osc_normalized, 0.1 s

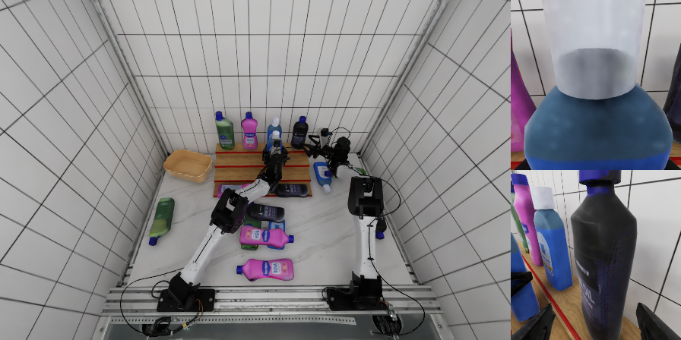R 661 -206 185, 67 74 0, 74 -67 -2, 73. L 631 -42 170, 100 -1 0, -1 -100 -1, 72. Camera -120 54 889, 64 0 -76, 0 -100 -1

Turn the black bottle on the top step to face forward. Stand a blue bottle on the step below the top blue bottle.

[0.000, 0.000, 0.000, 0.000, 0.000, 0.000, -0.59, -0.001, -0.001, -0.026, 0.011, 0.018, -0.001, -0.31]
